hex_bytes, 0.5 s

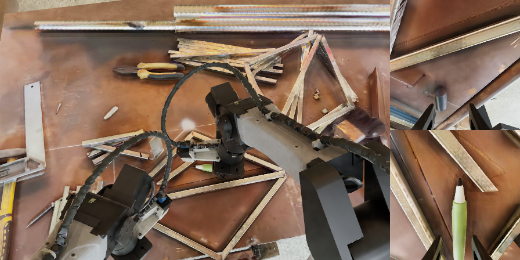R 65 675 257, -11 99 -2, 9 3 100, 37. L -135 658 78, -2 100 -2, 72 0 -69, 42. Camera 702, 0 88 47, 100 0 0

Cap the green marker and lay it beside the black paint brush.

7EF8018927F98057FD9997C27A790C7E77F280590C
